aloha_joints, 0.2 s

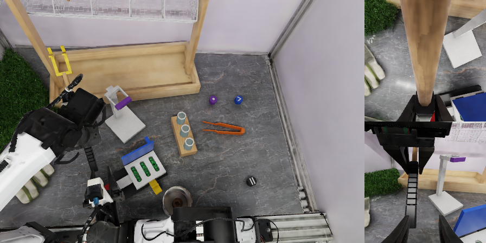R joints 88 123 62 56 75 3, 181 138 143, 98 21 -1, 21 -98 4, 39. L joints -31 82 76 -67 -15 -43, 281 186 184, 35 10 -93, 26 -97 0, 20. Camera 5 -6 865, 42 -13 -90, -6 -99 11
[-0.542, 1.431, 1.323, -1.166, -0.261, -0.758, 0.22, 1.542, 2.154, 1.078, 0.984, 1.312, 0.049, 0.43]

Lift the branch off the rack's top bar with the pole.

[-0.542, 1.431, 1.323, -1.166, -0.262, -0.758, 0.00, 1.523, 2.209, 1.134, 1.134, 1.252, -0.052, 0.43]
